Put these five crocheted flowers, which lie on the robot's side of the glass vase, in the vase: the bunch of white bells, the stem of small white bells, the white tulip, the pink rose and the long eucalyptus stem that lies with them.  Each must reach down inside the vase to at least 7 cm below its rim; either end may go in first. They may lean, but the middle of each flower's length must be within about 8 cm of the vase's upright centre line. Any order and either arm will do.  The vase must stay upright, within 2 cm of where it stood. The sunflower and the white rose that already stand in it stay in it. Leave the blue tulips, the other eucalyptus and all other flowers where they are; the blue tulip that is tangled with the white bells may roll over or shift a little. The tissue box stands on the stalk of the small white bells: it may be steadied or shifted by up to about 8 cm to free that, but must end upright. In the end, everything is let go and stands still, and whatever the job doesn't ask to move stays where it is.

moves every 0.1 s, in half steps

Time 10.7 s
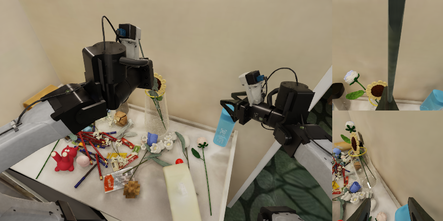C547 R550605363441528576579502561055 L486567365532511594595490469000

L503386539546514504500
L512414552541514507500
L516460552527512509500
L517486542515512508500
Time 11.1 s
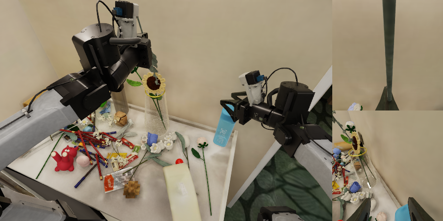C547 R550605363441528576579502561055 L487557375535495594594498465000

L514488530512510503500
L509478521510508497500
L506476515510506497500
L503476512511506495500
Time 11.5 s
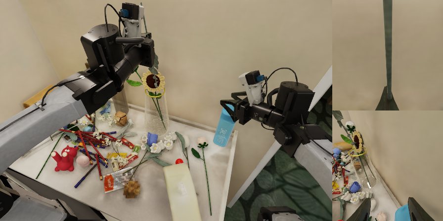C547 R550605363441528576579502561055 L488559380538493592593500462000

L501474510509504495500
L501478510508504497500
L503480510508504497500
L501478510508504497500
